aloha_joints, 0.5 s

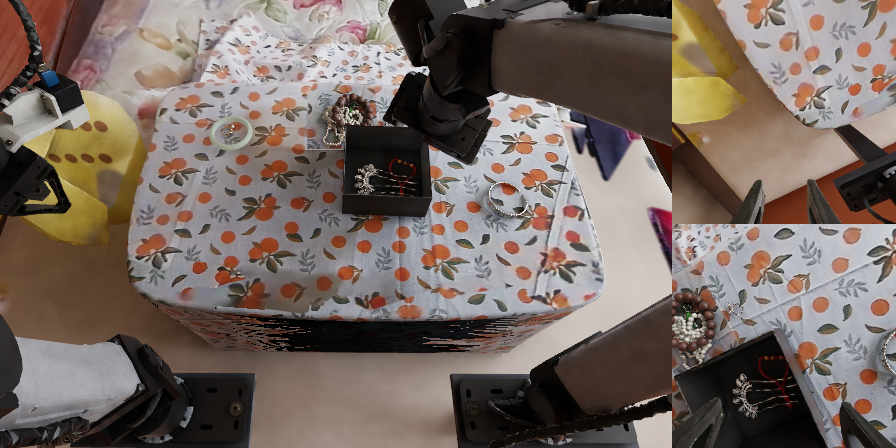R joints 26 94 68 -44 14 54, 347 -109 114, 40 -8 -91, -49 -86 -13, 82. L joints 36 80 70 -76 9 66, 210 351 163, 13 -9 -99, -50 -86 1, 32. Camera -34 23 565, 47 0 -88, 0 -100 0
[0.630, 1.398, 1.215, -1.330, 0.151, 1.152, 0.34, 0.448, 1.644, 1.185, -0.771, 0.248, 0.942, 0.88]

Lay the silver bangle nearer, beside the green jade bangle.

[0.630, 1.398, 1.215, -1.330, 0.151, 1.152, 0.33, 0.102, 1.568, 0.934, -0.739, 0.269, 1.157, 0.88]
